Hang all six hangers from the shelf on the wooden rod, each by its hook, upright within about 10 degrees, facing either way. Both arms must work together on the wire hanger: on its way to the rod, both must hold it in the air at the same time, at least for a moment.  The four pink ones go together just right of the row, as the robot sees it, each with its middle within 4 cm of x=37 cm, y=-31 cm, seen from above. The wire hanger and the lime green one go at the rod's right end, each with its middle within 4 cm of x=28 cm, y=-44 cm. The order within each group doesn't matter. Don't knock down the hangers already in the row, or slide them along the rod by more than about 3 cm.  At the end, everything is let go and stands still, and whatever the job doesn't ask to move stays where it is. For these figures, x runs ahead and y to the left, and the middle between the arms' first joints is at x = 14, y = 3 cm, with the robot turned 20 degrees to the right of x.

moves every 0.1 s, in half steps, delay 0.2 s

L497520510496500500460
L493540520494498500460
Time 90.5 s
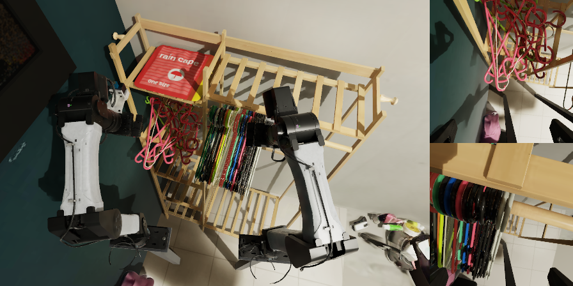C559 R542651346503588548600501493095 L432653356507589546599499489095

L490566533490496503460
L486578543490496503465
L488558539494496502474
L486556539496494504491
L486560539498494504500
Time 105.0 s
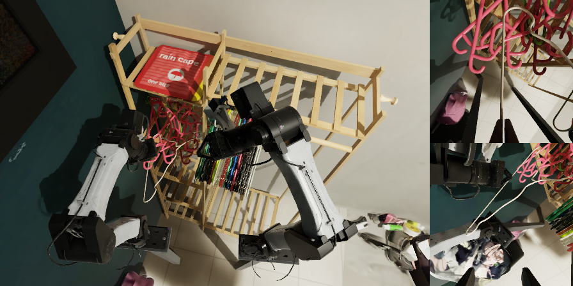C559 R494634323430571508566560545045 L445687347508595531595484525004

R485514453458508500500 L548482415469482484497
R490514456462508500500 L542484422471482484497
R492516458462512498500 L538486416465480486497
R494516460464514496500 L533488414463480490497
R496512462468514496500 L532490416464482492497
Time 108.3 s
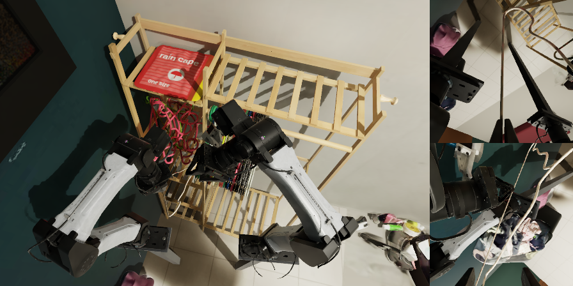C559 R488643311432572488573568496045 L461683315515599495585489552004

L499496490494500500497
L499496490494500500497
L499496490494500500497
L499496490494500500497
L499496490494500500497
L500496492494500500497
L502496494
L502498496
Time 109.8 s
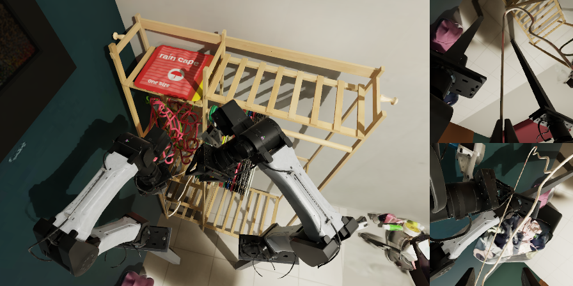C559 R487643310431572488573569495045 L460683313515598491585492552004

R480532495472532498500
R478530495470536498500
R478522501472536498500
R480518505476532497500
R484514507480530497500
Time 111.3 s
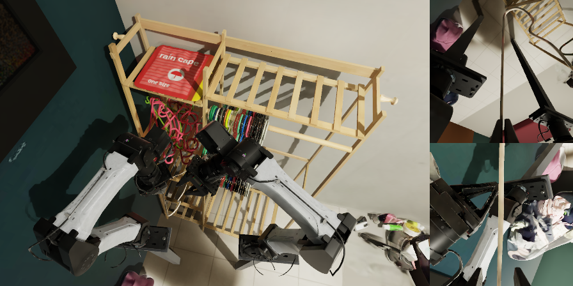C559 R478655306430569483566553447031 L461683313515598491585492552004

R504500508504504498500
R504498508504504500500
R504500508504504498500
R504500508504504498500
R504500508504504498500
R504500506504504498500
R504500506504504498500
R504498506
R504498506
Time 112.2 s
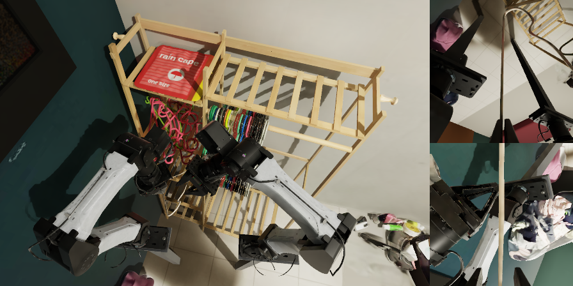C559 R478655307430570484565553446031 L461683313515598491585492552004

R504498504
R504498504
R504498504
R504498504
R504498504
R504498504
R502498504
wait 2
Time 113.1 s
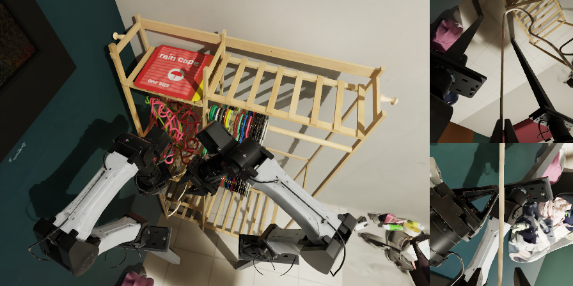C559 R479655307430570485565553446031 L461683313515598491585492552004

hold
R500498502502500500469
R500498502502500502469
R500498500500500502489
hold
hold
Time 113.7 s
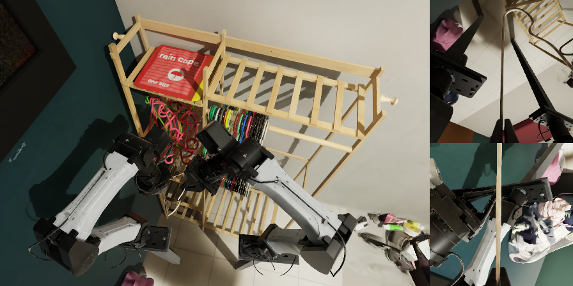C559 R479655307431571486565553446004 L461683313515598491585492552004

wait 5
L500500500500500500520
L500500500500500500520
L500500500500500500515
hold
hold
R500504500
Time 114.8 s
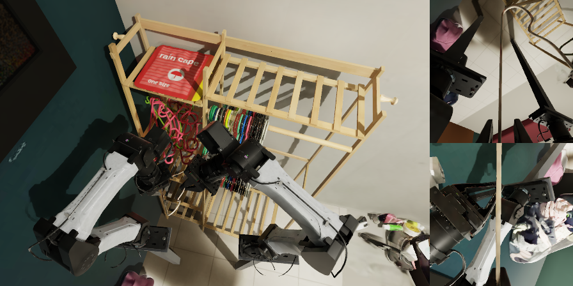C559 R479655307429570486564555446004 L461683313515598491585492552023

R500504500 L485494515508496504500
R500504500 L472486530516492507500
R500504500 L463484550525490511500
R500504500 L454486567531494514500
R521502481488504497497 L464504580531504514500
R540500462474508497497 L477518591527514513500
R544500458472508496497 L488520581521516509500
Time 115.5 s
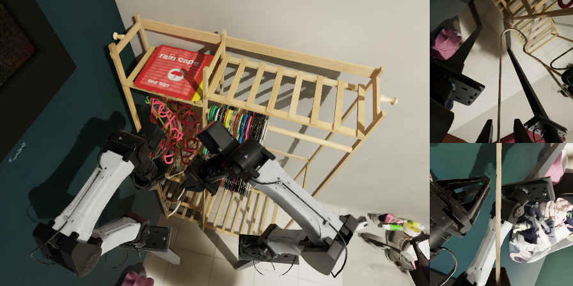C559 R479654307429569486564555446004 L457681319513599501582489556023

R553496447464512496497 L489526585521518509500
R557496439458514496497 L487530589521520511500
R551502445460514494497 L486526575519518509500
R553504443456516492497 L484532579519518511500
R553506441454518492497 L480538583519520511500
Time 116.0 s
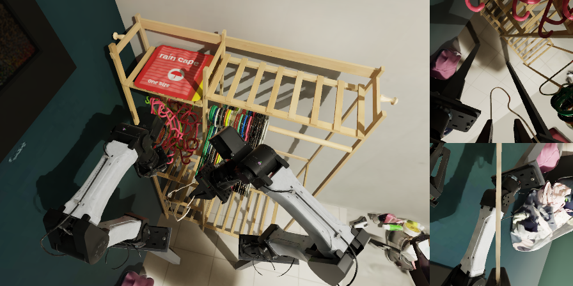C559 R487654300428567480561546436004 L455684333509599509587487548023

R545510449457516490497 L480534573517516511500
R549516451457520490497 L476538577517518513500
R550522457455524488497 L474538581519520513500
R544524466459522488497 L474536570517518513500
R547532475465526486497 L470540574517518513500
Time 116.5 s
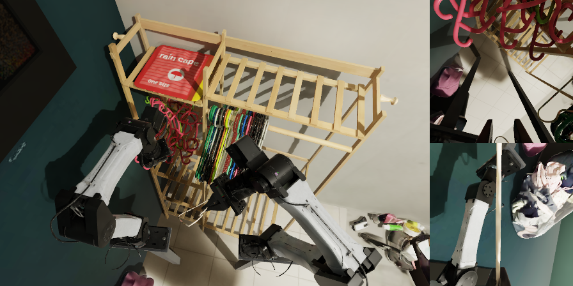C559 R496655292427563474555531422004 L453690345507599516592488538023

R549544485469530484497 L468540578519520515500
R546544490473528483497 L470536570517516513500
R548550497481528481497 L468536568517516515500
R551556509489528477497 L466536570519516515500
R553562515495528474497 L466536568519516517500
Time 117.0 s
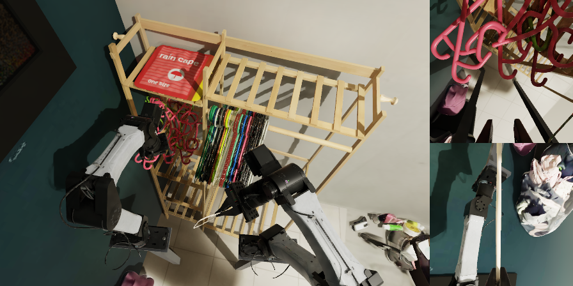C559 R504662291427564478541516410004 L449697357504598522595490528023

R557566519500524472497 L462538570517516517500
R563568521504522470497 L460536572519516519500
R563566521504520470497 L458534572519516517500
R569566516506516466497 L456530572521516519500
R575564512508514464497 L456530574521516519500
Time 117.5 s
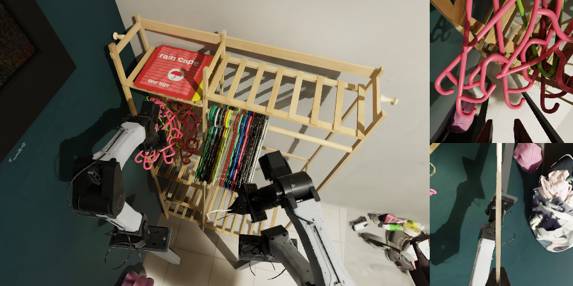C559 R514672296432573494524514404004 L445704368500596528598495519023

R575562510508512464497 L458528570521516519500
R580558506508510462497 L456524574523514521500
R584556503508506460497 L454518579525514521500
R582550500508504462497 L456514576525512521500
R584540499512500461497 L452512585529512522500
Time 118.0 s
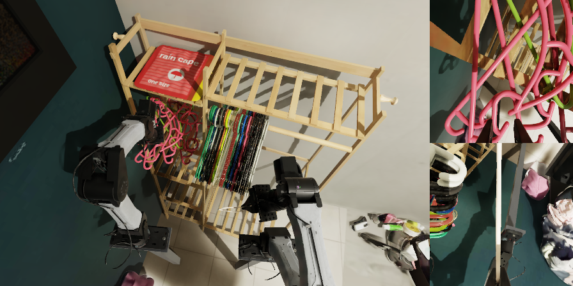C559 R527683302446584509514519403004 L439709380495593537600501510023

R588530501516498459497 L449504595533512524500
R572520498514496465497 L454498585531510520500
R568508500518490465497 L452500583531508520500
R569498508524488465497 L452502585533506522500
R575486516530486462497 L462512570529504518500
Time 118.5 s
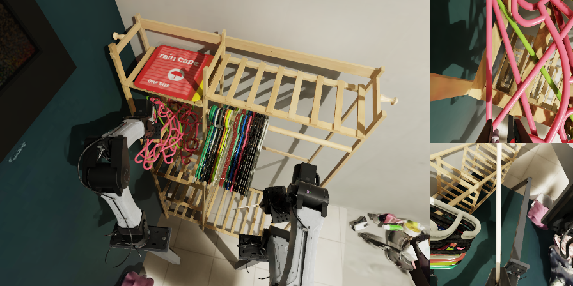C559 R542689305466591522513528405004 L432714391490587548599510503023

R573476520534484458497 L471522550521502513500
R569464522534478456497 L480512531517500509500
R567454524535476452497 L483506519512500507500
R567450522533476450497 L483502513510498507500
R565448521531476450497 L483502511508498506500
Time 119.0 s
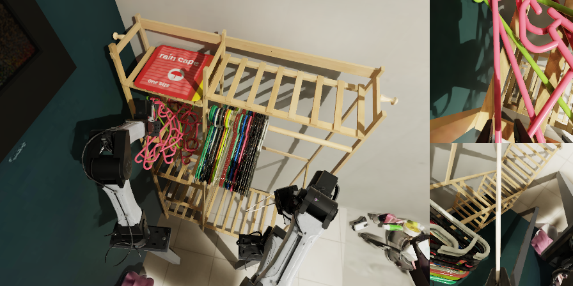C559 R555686309484591539523542412004 L429718400487581557599515501023

R561446519527474450497 L482504507506498506500
R561446519525472449497 L484506505504498506500
R559450515523468447497 L484506503504498506500
R559454513519466447497 L484506503504498506500
R559460511515462445497 L484506503504496506500
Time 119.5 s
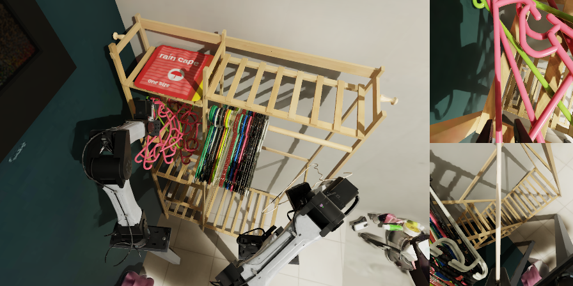C559 R567679312504584553545546424004 L429717401487580558599516501023

R559466511511458445497 L484506503504496506500
R558480507507456448497 L484506505504496504500
R558488503505454450497 L484506505504498504500
R554500497501452452497 L484506505504498504500
R546510496500452456497 L486506505504498504500
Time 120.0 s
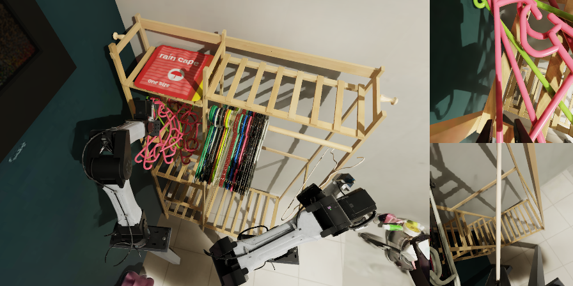C559 R579675312517578560570534437004 L429717401486580558599516501023

R528512498500460468497 L486506505504498504500
R520512499500464472497 L486506505504498504500
R516510499503468474497 L486506505504498504500
R516512497503472478497 L486506505504498504500
R514510497503474482497 L486506503
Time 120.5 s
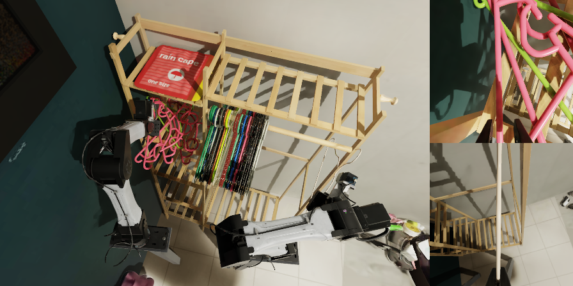C559 R587678309521575563587515454004 L429717401486580558599516501023

R510508499503478486497 L490504501
R508508500503480486497 L494500502
R504510500503482488497 L496498502
R506510498505482488497
R502506500506486494497
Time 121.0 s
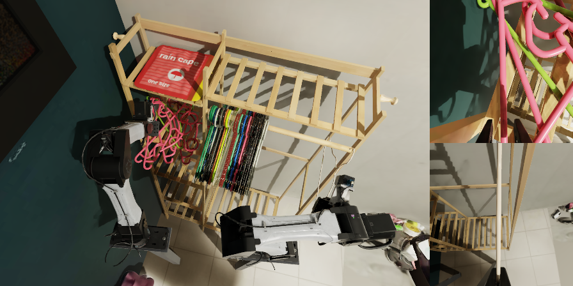C559 R590680308521573565594503465004 L428718401485579559599517502023

R498502502506490498497
R494498506506494500497
R492498506506498504497
R492498506506500506497
R492500506506500506497
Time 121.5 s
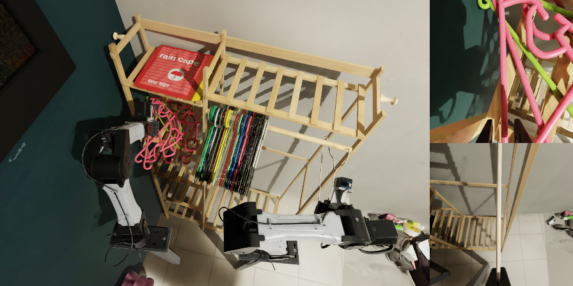C559 R592682307521572566596498472004 L427718401485579559598517502023

R492500506506500506497
R492500506506500508497
R492500506504500508497
R492498506504500508497
R490498505504500506497
R492498504504502506497
R492498504504502506497
R492498504504502508497
R492500504504502508497
R492500504504502508497
R492500504504502508497
R492500504504502508497
R492500504504502508497
R492500504504502508497
R492500504504502508497
R492500504504502508497
R492500504504502508497
R492500502504502508497
R492500502504502508497
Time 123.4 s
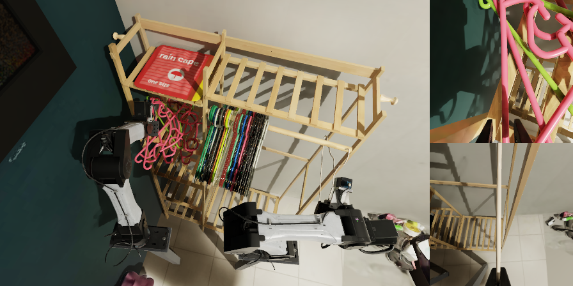C559 R592682307521571567596497472004 L427718401485579559598518502023

R492500502502500506497
R492500502
R494500502
R494500500
R494500500 L500506498
R494500500 L498512496500498502500
R494500502 L496520494
R494500502 L496522496
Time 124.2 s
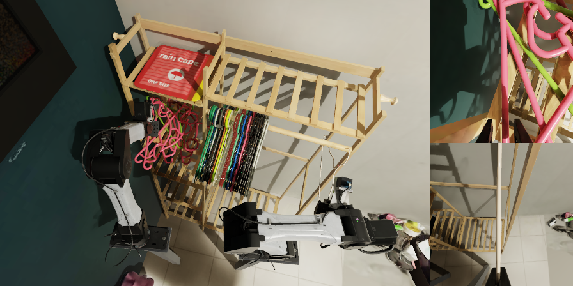C559 R591681307521571567596498472004 L427718401485579559598518502023

R494500502 L496520500
R496500500 L498518502
R496500500 L498516504
R496500502 L498516504
R496500502 L498516502
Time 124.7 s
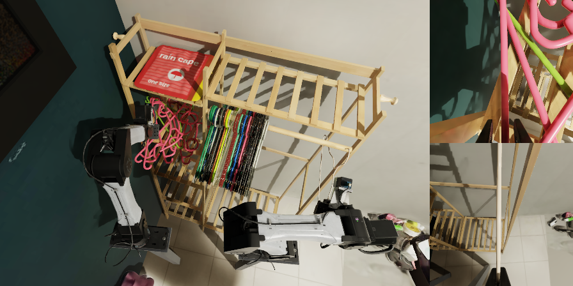C559 R591681307521571567596499472004 L427722400484579559598518502023

R496500502 L498516502
L498510502
L498506502
L498504502
hold
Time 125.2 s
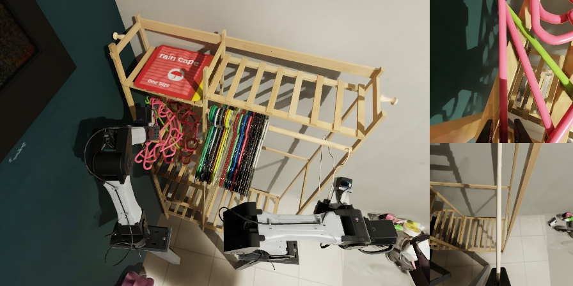C559 R591681307520571567596499472004 L427724400484579559598518503023

L498504502
L498504500
L500504500
L500504500
L500504500
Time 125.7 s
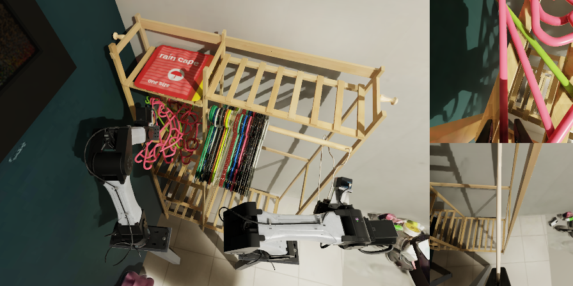C559 R591681307520571568596500472004 L427724400484579560598518503023

L500504500
L500504500
L500504500
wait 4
L500500502500498500477
L500500502500498500477
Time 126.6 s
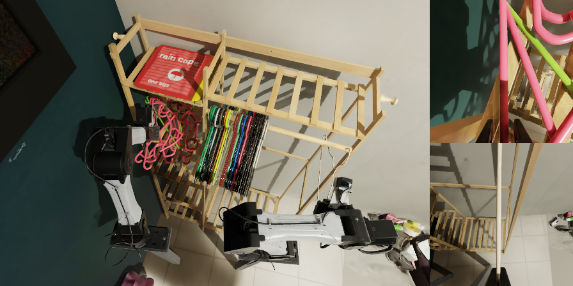C559 R591681307520571568596500472004 L426725400483579559598519503023

L502500502500500500492
L502500502500500500493
L502500502500500500493
R505500510 L502486500
R507500520 L502472496
R514500531502500498497 L501454488
R522502535 L503436478
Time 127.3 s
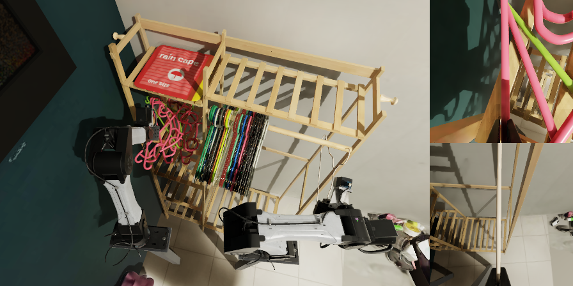C559 R590682308519571568596501472004 L426725400483579559598519503008

R528508537500506496497 L505426474
R532512536500508494497 L504426472
R532520534500512494497 L504446470
R530524530500514492497 L504464468
R527528527497518490497 L505478476
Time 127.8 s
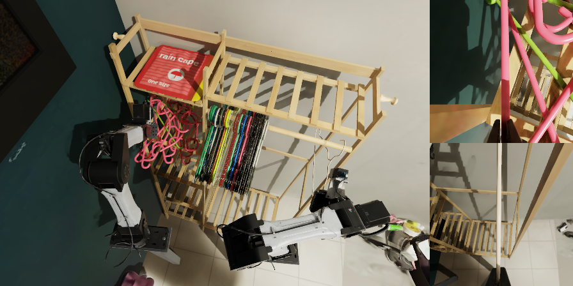C559 R590684316514570570597505476004 L426716397482578560598519504008

R525522521499520486497 L503482484
R527512515499520486497 L504482492
R531506510501518486497 L504480494
R532504508501516486497 L504478496
R530506508499514486497 L504478496
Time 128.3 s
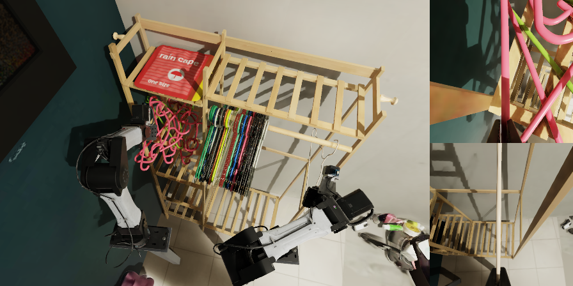C559 R588691321516570569596507472004 L426715394482580558598519503008

R528504506499510486497 L504478496
R528502506501508486497 L504478496
R528506504501508486497 L504478496
R526506505499508488497 L504478496
R522504501497508490497 L504480498
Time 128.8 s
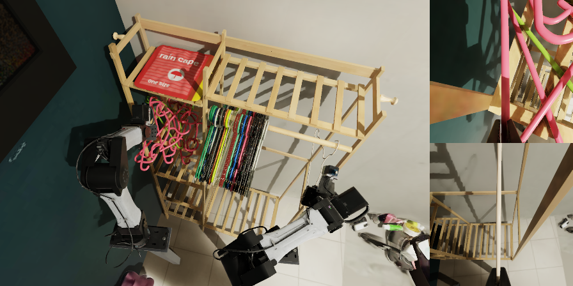C559 R590694323519569569595506468004 L426715394482580558598519503008

R520502497496506492497 L504488500
R520500495496506492497 L504498500
R518500495496506492497
R518498495495506490497
R518498495495506490497
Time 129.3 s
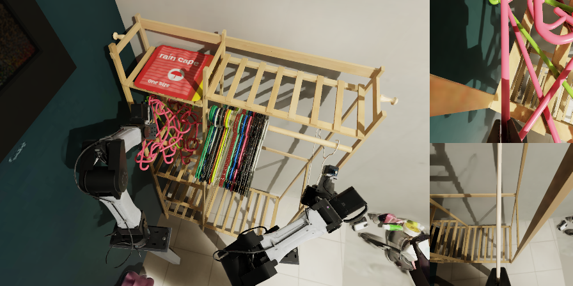C559 R590694324520568570595505468004 L426712393482579559598519504008

R518500495495506490497
R518500495496506492497
R518502495496506492497
R518502495496506492497
R518500495496506492497
R518500495496506492497
R518500495496506492497
R518500495496506492497
R518500495496506492497
R516500495496506492497
R512500497498504494497
R508500498
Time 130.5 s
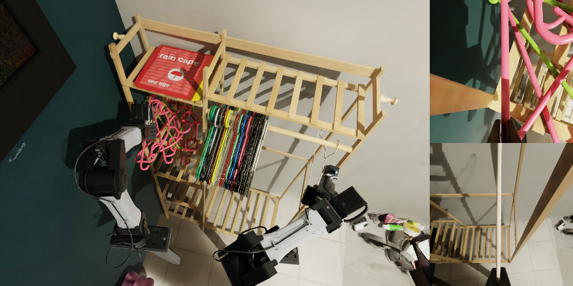C559 R591694324522569569594503467004 L427712393482579559598519504008

R504502500
hold
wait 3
R502500500500500500514
R502500500500500500512
R500500500500500500510
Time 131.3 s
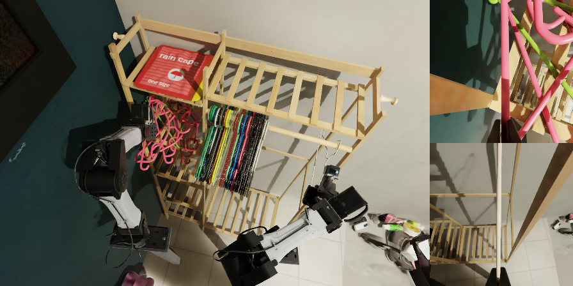C559 R593694323525569569594501466005 L427712393482579559598519504008

hold
hold
hold
R495488490 L507492486496500496493
R493478478 L512484471491498490493
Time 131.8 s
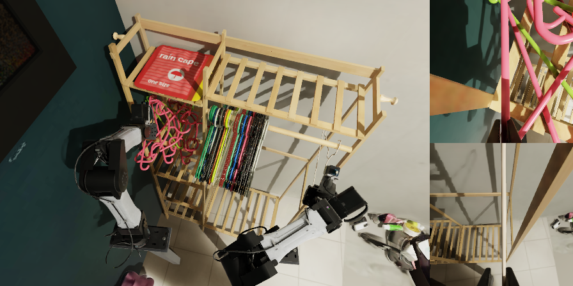C559 R593695323525569568594501465016 L427712393482579559598519504008

R484464465 L519472451487496483493
R480444457 L521456437485494479493
R471420486506486494500 L520444431485492477493
R463412514508476494500 L520446425483490475493
R459428528508474496500 L515462435483490479493
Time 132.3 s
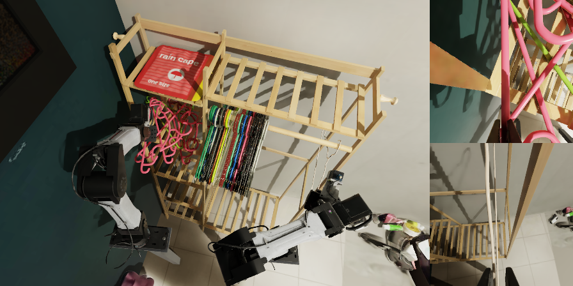C559 R593691317528570566592501461016 L429710387486584553599514505008

R456430536508474498500 L513470435481490481493
R454432541508474500500 L511474435481490481493
R452420547510474501500 L510468433483488481493
R450420547508476504500 L512462431485488481493
R444426545508478508500 L510460433485486481493
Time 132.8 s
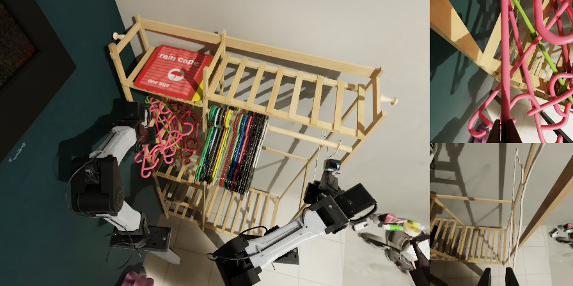C559 R586677323520566573597497476016 L432704377493589544600503508008

R440432543507478510500 L510462431485486481493
R461452524502488508500 L507472448487488487493
R459456522500488508529 L509474445487488487493
R449454523501486510529 L513472443487488487493
R434444532501480512515 L517466437487488485493
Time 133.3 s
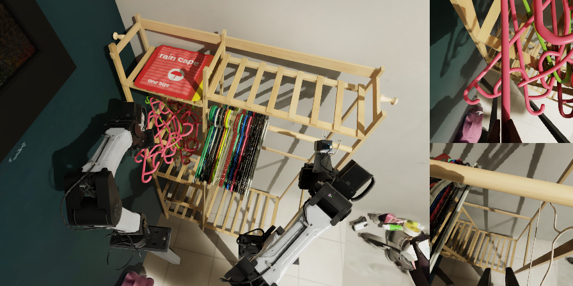C559 R576665332506563578600500492022 L434699367499593537599495515008

R455454520502488508500 L511470449489490487493
R455460514499490510500 L515472449489490487493
R445462513497488510500 L519474445487490485493
R427452520497480512500 L525470437485490485493
R449460513498488508500 L519472449489492489493
